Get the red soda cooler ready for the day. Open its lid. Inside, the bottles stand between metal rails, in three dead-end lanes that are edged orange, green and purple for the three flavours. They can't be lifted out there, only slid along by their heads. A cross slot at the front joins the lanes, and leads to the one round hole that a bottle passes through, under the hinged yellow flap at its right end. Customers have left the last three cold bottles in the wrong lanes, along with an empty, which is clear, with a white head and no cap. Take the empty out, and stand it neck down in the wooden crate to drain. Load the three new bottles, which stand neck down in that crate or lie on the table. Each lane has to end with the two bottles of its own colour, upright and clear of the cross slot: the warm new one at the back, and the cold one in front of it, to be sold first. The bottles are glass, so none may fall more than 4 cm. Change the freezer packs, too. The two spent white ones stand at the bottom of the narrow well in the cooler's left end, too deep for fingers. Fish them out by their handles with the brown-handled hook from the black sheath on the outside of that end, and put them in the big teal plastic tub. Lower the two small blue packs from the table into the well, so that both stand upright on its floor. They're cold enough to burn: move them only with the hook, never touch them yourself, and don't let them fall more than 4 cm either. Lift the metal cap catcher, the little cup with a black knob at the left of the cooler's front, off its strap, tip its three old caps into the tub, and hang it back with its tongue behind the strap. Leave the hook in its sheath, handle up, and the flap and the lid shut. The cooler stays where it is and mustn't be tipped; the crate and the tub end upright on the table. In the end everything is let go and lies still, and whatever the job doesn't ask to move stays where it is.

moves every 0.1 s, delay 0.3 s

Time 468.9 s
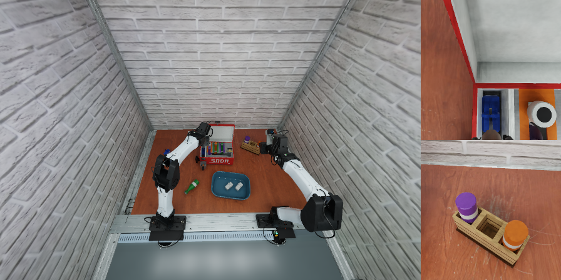C550 R583674386494558581600500507047 L485689401500582557600500500015

L502508500
L502509499
L501508499
L501507499
L501505500
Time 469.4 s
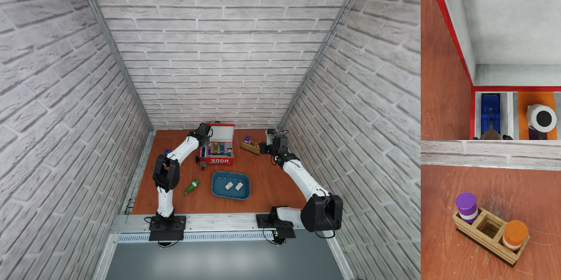C550 R583674386494558581600500507047 L485690401501581558600500499015

L500503499
L500502499
hold
hold
hold
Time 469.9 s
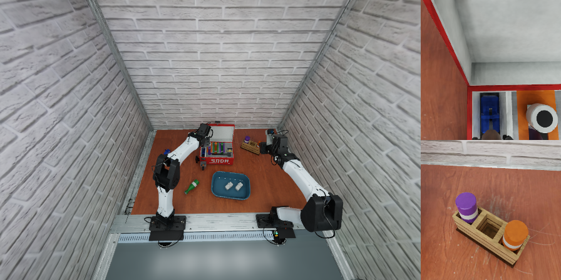C550 R583674386494558581600500507047 L485691401501582557600500497015

L499501496498500500490
L499502493496501501490
L499503490495501501490
L499504488494501501490
L499502491495501500490
L500500494497501500490
L500498496
L500497498
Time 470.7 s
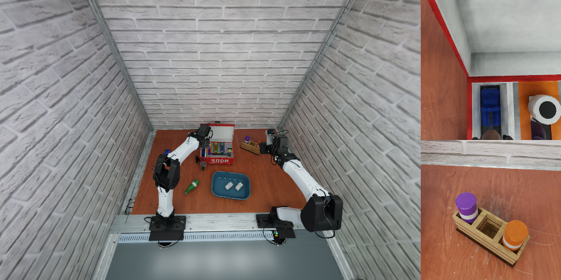C550 R583674386494558581600500507047 L485693399501584554600500497015

L500497498
L500497498
L500497499
L500496499
L500495500
